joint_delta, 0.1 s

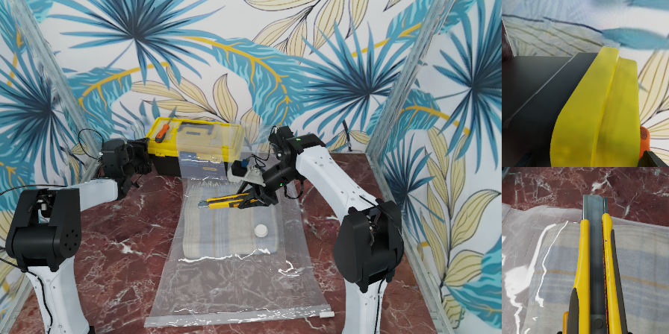R joints 19 114 108 -71 -49 -74, 350 -40 210, -14 76 -63, 98 18 -1, 35. L joints 2 120 78 26 9 -88, 606 294 154, 95 -13 -28, 28 -4 96, 66. Camera -79 -59 798, 68 -1 -73, 0 -100 1

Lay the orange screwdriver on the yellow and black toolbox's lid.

R500500500500500500465 L500500507493500499487
